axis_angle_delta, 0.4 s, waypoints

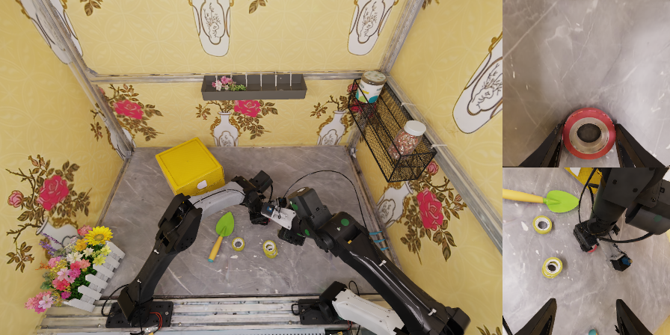R 211 -160 218, 51 34 -79, 84 -41 36, 59. L 339 -108 14, 2 -35 -94, -100 -5 0, 53. Camera -131 -62 885, 65 0 -76, -1 -100 -2

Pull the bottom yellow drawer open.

right position: 0.2 5.3 -2.6; rotation: 0.70 -0.27 -0.66 9.5; gripper: 5.9
left position: -0.3 2.2 5.9; rotation: 0.82 -0.58 0.04 0.9; gripper: 4.9
